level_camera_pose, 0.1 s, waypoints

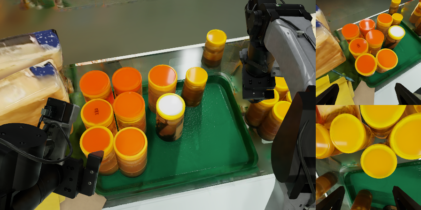R 239 592 429, 18 97 14, -5 15 -99, 80. L -148 486 211, 22 66 71, 95 0 -30, 92. Camera 728, 0 85 53, 100 0 0
R560648357518597514495515401080 L463622303522566571595500470092

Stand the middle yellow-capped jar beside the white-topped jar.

R563649355522597510493512401080
